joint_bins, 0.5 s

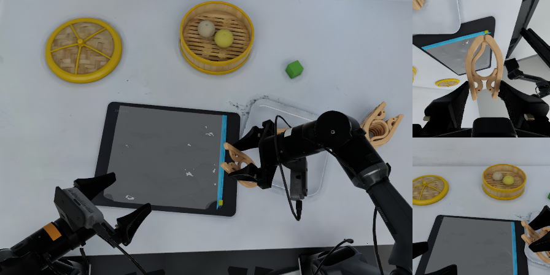R joints 18 75 -60 42 69 114, 210 -82 194, -2 71 -70, -96 20 22, 63. L joints -23 23 -26 -46 39 29, 138 136 236, 59 -73 -35, 63 69 -36, 100. Camera 3 26 901, 34 -6 -94, -3 -100 5

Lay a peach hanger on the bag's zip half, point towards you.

138 105 147 204 122 127 146 163 177 105 22 205 230 255
